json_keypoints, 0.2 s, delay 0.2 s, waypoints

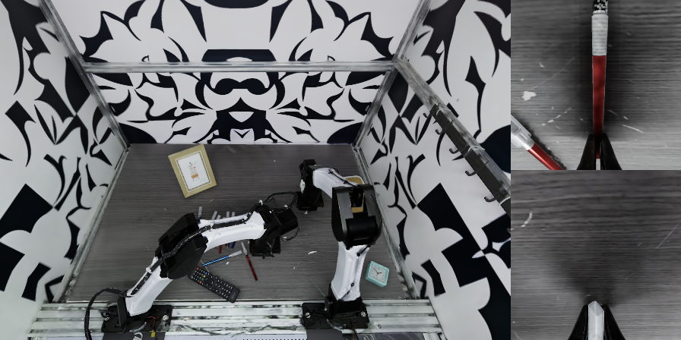R 366 -263 17, 0 1 -100, 0 -100 -1, 11. L 197 -89 14, 0 1 -100, 0 -100 -1, 7. Camera -121 -45 885, 63 -2 -78, -2 -100 1
{"right": {"points": [366.3, -263.7, 137.0, 366.3, -247.5, 17.1, 366.3, -278.1, 16.8]}, "left": {"points": [196.8, -90.4, 133.9, 196.6, -102.4, 13.8, 196.5, -75.6, 14.1]}}

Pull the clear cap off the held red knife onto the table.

{"right": {"points": [365.7, -264.4, 136.9, 364.7, -240.6, 17.2, 364.4, -284.2, 16.5]}, "left": {"points": [196.9, -90.8, 134.0, 196.6, -109.9, 13.8, 196.6, -69.0, 14.3]}}
